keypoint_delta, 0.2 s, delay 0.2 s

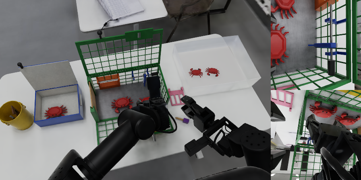R 191 714 320, -55 29 79, -21 -96 20, 54. L 61 802 369, -11 79 61, 98 0 18, 76. Camera 863, 0 88 47, 100 0 0

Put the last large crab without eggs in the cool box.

R500500500499496501501504499 L498508507495500500504501501
